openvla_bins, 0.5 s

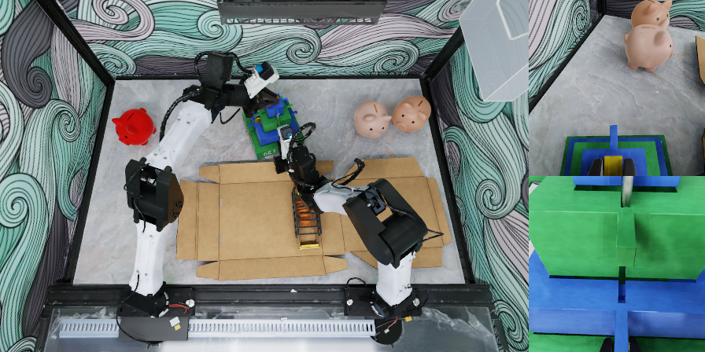R 53 -101 927, -32 -65 69, 94 -33 13, 9. L 24 -217 837, 84 -9 53, 32 87 -37, 12. Camera 893, 0 -35 -94

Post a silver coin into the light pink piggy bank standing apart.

127 124 121 134 125 131 41 128 128 128 128 128 128 0
